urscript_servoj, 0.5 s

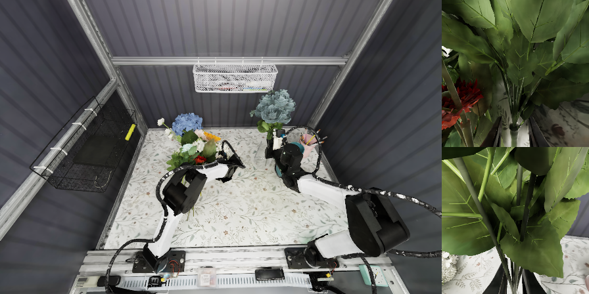R joints 18 89 44 36 11 -2, 456 -187 214, 98 13 -14, 14 -99 4, 17. L joints -40 130 89 -44 -50 -19, 414 128 24, 54 56 -63, -8 -71 -70, 29. Camera -51 59 790, 63 -1 -78, -2 -100 0
servoj([0.3138, 1.5493, 0.7723, 0.6345, 0.1873, -0.0308]) # right
rq_move(209) # right
servoj([-0.6915, 2.2632, 1.5537, -0.7692, -0.8688, -0.3296]) # left
rq_move(176) # left

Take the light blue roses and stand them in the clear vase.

servoj([0.3195, 1.5552, 0.7602, 0.6630, 0.1805, -0.0091]) # right
rq_move(255) # right
servoj([-0.6808, 2.2741, 1.5283, -0.7413, -0.8822, -0.3034]) # left
rq_move(174) # left
